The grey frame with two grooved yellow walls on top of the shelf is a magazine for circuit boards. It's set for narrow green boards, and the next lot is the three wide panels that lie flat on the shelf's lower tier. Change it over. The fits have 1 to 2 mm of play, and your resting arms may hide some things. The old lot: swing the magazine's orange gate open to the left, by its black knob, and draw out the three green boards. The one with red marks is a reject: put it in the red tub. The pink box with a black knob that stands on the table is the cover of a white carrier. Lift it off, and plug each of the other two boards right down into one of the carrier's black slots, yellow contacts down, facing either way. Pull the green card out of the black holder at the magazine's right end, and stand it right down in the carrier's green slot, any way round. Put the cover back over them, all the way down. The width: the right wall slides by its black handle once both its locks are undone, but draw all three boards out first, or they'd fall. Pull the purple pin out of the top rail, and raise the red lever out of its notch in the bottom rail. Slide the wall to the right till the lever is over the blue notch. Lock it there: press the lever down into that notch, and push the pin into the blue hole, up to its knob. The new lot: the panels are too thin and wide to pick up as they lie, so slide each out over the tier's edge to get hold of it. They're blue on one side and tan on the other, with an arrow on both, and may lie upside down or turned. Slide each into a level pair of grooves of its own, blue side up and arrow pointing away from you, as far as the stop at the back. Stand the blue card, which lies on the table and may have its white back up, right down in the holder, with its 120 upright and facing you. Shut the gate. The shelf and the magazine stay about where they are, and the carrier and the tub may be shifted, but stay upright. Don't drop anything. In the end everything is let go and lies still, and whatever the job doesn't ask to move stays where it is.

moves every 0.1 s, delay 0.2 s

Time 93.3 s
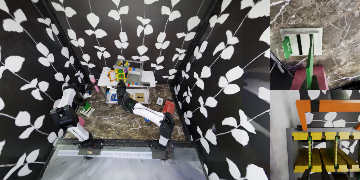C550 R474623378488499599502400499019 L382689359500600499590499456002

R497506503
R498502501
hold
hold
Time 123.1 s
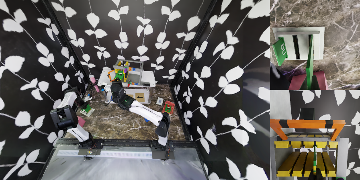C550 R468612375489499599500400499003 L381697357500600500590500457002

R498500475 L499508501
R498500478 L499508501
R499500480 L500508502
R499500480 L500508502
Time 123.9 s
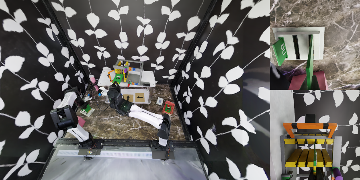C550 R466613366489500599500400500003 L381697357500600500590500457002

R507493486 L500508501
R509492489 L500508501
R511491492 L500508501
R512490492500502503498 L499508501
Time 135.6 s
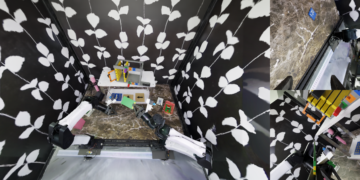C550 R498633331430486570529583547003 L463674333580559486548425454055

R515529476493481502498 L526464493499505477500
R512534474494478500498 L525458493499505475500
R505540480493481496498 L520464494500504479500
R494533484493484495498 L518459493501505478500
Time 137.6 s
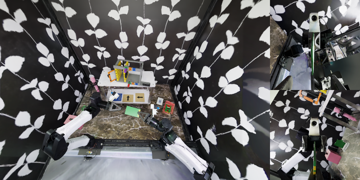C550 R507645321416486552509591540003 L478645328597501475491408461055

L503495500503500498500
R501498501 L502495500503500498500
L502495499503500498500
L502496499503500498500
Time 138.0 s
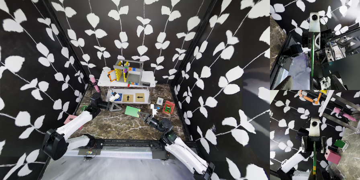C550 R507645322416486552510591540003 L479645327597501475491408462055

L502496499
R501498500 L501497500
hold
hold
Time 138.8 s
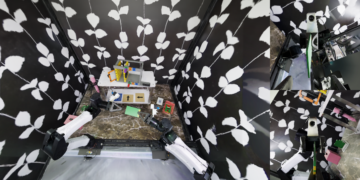C550 R507645322416486552510591540003 L480644327597500475489409460055

L508502500
L514503499499499501500
L517503499
L515501501
L510499503
L509497503
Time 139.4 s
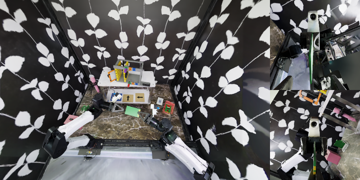C550 R507645322416486552510591540003 L484646326597501474490408461055

L508495502
L509494501
L509493500503499499500
L509492500503499499500
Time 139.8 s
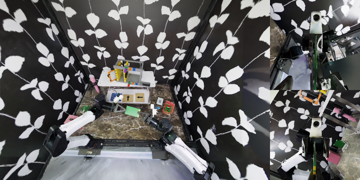C550 R507645322416486552510591540003 L487647326597501475492408462055

L506491501503499499500
L504490503503499499500
L502491503503499499500
L501492502503500499500
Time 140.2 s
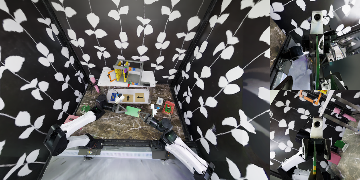C550 R507645322416486552510591540003 L489648325597502475492408462055

L501493501
L501493501
L500494501
L500496500
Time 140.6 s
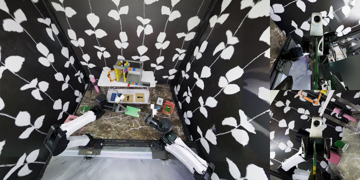C550 R507645322416486552510591540003 L489647326597502476492408462055

hold
hold
L500500500500500500460
L500500500500500499460
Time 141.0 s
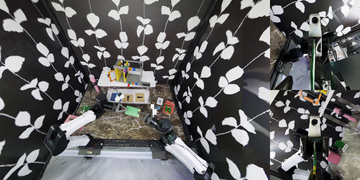C550 R507645322416486552510591540003 L489645326597502476492409460055

L500499500500500499464
L500499500500500499484
hold
hold
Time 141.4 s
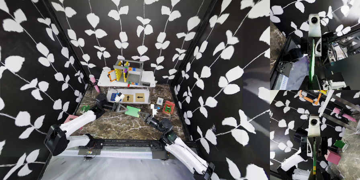C550 R507645322416486552510591540003 L489645326597501476491409459003

hold
hold
L500502500
L500503500
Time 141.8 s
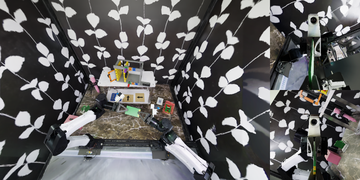C550 R507644322416486552510591540003 L490645326597501475490409459002

L499503500
L500503500
L500503500
L500503500
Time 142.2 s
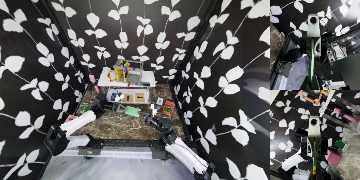C550 R507644322416486552510591540003 L489645326597500475490409460002

L500503500
L500502500
L500502500
L500502500
L500502500
L500502500
L500502500
R500500500500500500517 L500502500
R500500500500500500517 L500502500
R500500500500500500513
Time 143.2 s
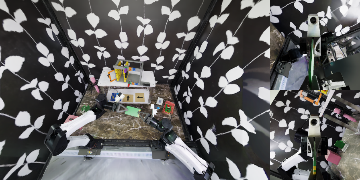C550 R507644322416486552510591540004 L489645326597500475490409460002

L500497500
L500496500
L500496500
L500496500
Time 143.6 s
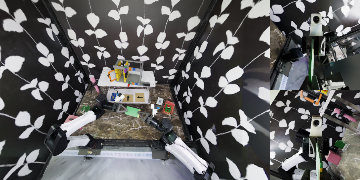C550 R507644322416486552510591540019 L489646326597501476491408461002

L500496500
R510503494 L493496501
R520505488 L487497503
R520516481502494494500 L485506500499500504498
R513530477503487487500 L484515498497499508498
R501544491503487478481 L489519493497499510498
R495549502504489475481 L493517490499500510498
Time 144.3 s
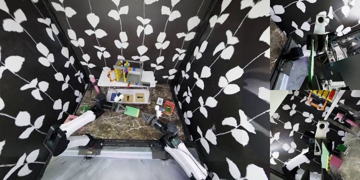C550 R515641318418481554509588546019 L487647327597503476493408461002

R492549509506490474495 L493517490501500511498
R493548513507492473500 L493518490502499513498
R495545515509493473500 L488522488502499516498
R497540515510494474500 L485526486502499518498
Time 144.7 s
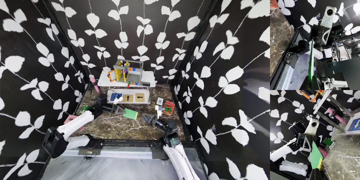C550 R517651321414496550526582551000 L485654325596513477504407464002

R498534515512495474500 L478529485503500521498
R499530515513495474500 L473531485503501523498
R501529515514495474500 L468529489504501524498
R502530517514496474500 L464529491504501525498
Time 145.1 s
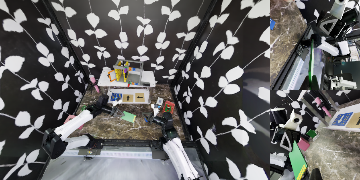C550 R516662328414515548544569557000 L481662323593531479522410462002

R503530518513497474500 L458529496503501526498
R503529519513497473500 L455529498502501526498
R504526518512497474500 L452526500502501525498
R503525517512497475500 L451523500502502524498
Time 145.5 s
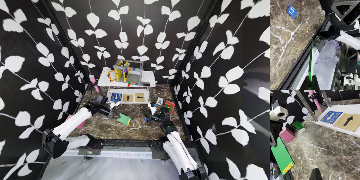C550 R517669334418530549557550566000 L471670322583553482542420457002

R502521511509497480500 L460516498501502518498
R502520510508497481500 L460514500501503517498
R502518510507498481500 L459513502500502517498
R502517510506498482500 L459510504500502516498
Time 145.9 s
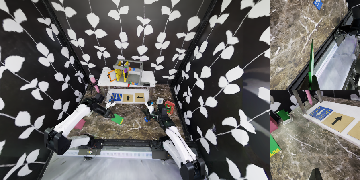C550 R518674340425542551564529571000 L459676326570571486558433454002

R502518510506498482500 L458509506500502516498
R503519511506498482500 L457508506500502515498
R502519510506497482500 L455508507500501515498
R502516511506497482500 L454507508499501515498
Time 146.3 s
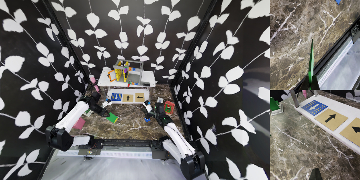C550 R518678344432550553567513573000 L446680330558581489568445452002

R502515511506497482500 L455506508499501514498
R502516511506497482500 L455505509499501514498
R502513506504498486500 L469503502498501510498
R502513506504498486500 L469502502498501509498
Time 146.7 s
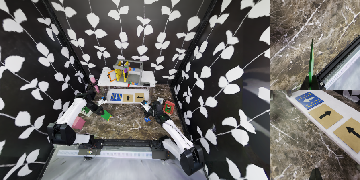C550 R518681348439557556566497575000 L433682337545589493577457452002

R502512508505498486500 L466501504497500510498
R501514510505498484500 L458501509498499511498
R501511508504498487500 L470501504497499508498
R501509509505498487500 L470501503497500508498
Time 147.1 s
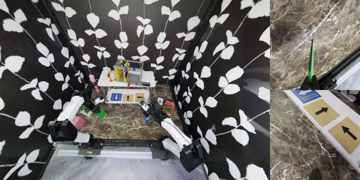C550 R519684351447562558564485575000 L422684341535593496581467451002

R501508510506498486500 L468501505497500508498
R500509512506497485500 L459500510498498510498
R500508509505497488500 L470500504497499507498
R501508509505498488500 L470500504497499507498
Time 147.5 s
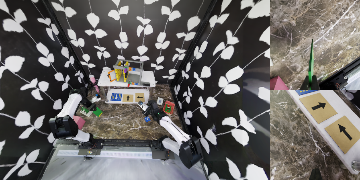C550 R519686354454565560561474575000 L412685346526596497584476452002

R500508510506498486500 L468500507498500508498
R499509512506497484500 L460500511498498509498
R500509513507497483500 L457500512498498509498
R501508514507498483500 L456500513498498509498
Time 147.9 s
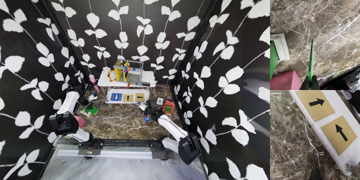C550 R519688357461567563555463575000 L401685351518598498587483453002

R501508513508498483500 L457500513498499509498
R501508513507498483500 L458499514499499509498
R501507513507498483500 L458498515500499508498
R501506513507498483500 L460498516500499508498
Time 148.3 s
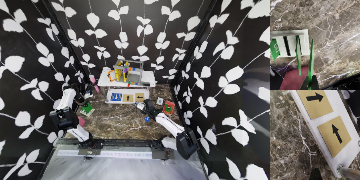C550 R519690360470568566547450573000 L388685357508600499589492455002

R501505510506498487500 L470499510500499505498
R501506511506498485500 L478507507499499503498
R500507513507498483500 L479513505499498503498
R499507511505498485500 L481513505500497503499
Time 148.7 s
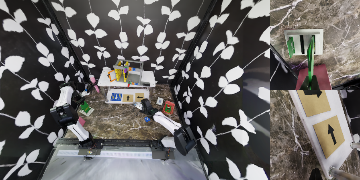C550 R519691364478568570538439570000 L379685362504600499589496455002

R500507512506498484500 L484509505500497503498
R501505513507498482500 L487505504501497504498
R500505515508497481500 L489504503501498503498
R500505513508497481500 L489503502501498503498
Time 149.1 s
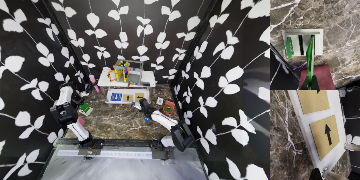C550 R519692368487566574527431567000 L376688363504600498590496456002

R502504512507498483500 L490503502501498503498
R501502508505499488500 L491503502500498503498
R499504507503499490500 L493503501
R498507505502498490500 L496503499
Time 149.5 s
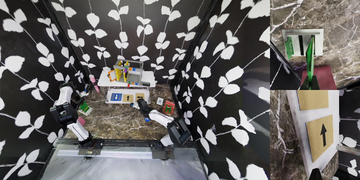C550 R519693372495562578514423562000 L375688363503600500590497456002

R496510505501497489500 L498501499
R497511503500497489500
R498508502500498492500
R499506500500499495500 L501500498
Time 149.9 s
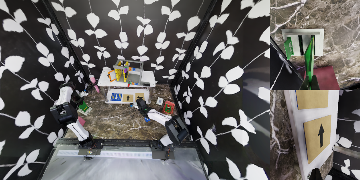C550 R519694374498560580506420560000 L374689364501600500590499457002

R499505499500499496500 L501500498
R499506499499499497500 L501500498
R499507498499499497500 L501500498
R500507498499499497500 L501500498
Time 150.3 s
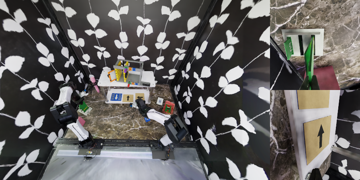C550 R518694374500559580503420559000 L374689364501600500590499457002

R500507498 L501500498
R500506498
R501505498
R501504498
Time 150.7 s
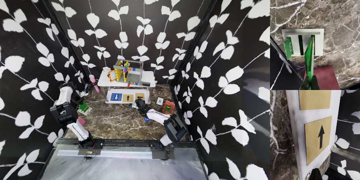C550 R518695374500559580501420559000 L374689364501600499590499457002

R502503499
R501503499
R501503498
R501503498
R501502499
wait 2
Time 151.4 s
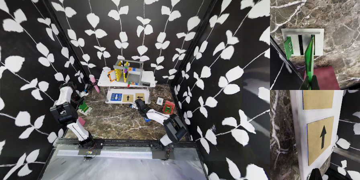C550 R518696374500560580500420560000 L373689364501600499590499457002

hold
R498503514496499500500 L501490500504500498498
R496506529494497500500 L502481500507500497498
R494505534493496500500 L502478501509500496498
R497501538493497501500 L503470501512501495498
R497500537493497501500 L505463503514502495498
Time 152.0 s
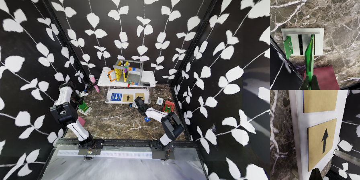C550 R517698378501563578499422563000 L373688363502600500591498458002

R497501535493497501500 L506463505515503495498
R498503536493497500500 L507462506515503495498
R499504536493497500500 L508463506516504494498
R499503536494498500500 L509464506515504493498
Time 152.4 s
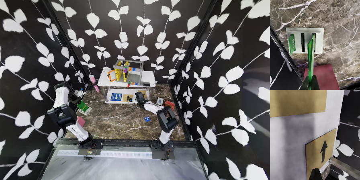C550 R517698392501566575500425566000 L372682362504600507592499460002

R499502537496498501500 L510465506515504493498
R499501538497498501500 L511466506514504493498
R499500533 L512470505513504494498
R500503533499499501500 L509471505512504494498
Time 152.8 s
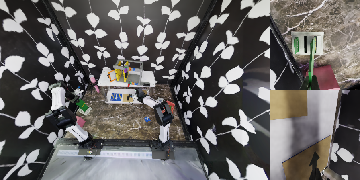C550 R517699405501568574500426568000 L371675363507598517592500461002

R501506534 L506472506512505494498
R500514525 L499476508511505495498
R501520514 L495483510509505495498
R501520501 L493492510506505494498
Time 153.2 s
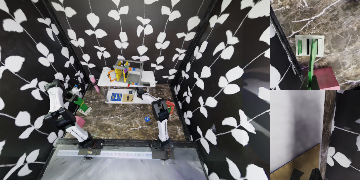C550 R517700416501567574500426567000 L370669363509597524592502461002

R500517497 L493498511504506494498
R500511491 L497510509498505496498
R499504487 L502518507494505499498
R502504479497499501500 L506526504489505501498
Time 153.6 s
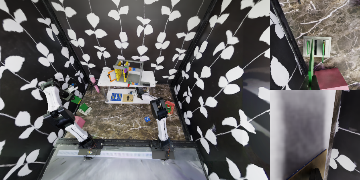C550 R517705418502567574500426567000 L364668365508596527592503461002

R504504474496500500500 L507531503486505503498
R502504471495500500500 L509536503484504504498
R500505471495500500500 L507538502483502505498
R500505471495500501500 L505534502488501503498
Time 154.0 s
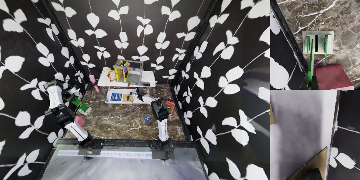C550 R518705414501565576501424565000 L363676366505599515591502459002

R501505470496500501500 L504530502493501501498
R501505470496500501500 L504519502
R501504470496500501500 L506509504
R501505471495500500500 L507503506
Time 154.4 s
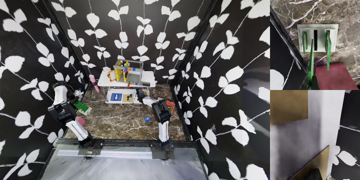C550 R518705407500566576500424566000 L363687365499600501591501458002

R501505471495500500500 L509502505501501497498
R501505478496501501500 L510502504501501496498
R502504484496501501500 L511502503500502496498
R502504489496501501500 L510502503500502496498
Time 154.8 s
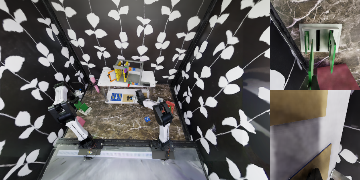C550 R518705400500566575500425566000 L362688365498600502591503459002

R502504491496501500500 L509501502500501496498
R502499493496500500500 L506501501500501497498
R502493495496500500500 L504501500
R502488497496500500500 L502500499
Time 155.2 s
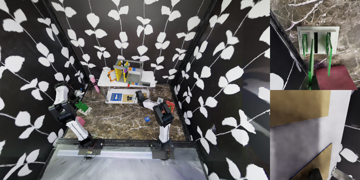C550 R517705399500566575500425566000 L363688366499600502591502458002

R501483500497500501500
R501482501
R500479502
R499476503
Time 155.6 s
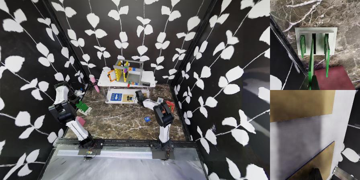C550 R518705398502569573499427569000 L364688366501600502591500458002

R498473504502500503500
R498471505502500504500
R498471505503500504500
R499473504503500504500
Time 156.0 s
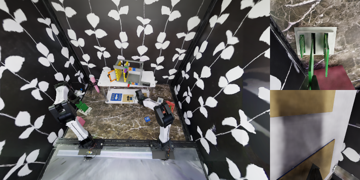C550 R518703397503570571498429570000 L364688366501600502591500458002

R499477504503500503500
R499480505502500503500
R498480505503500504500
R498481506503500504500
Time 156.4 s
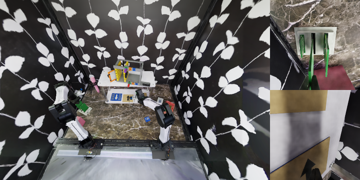C550 R519701397503570571498429570000 L364688366501600502591500458002

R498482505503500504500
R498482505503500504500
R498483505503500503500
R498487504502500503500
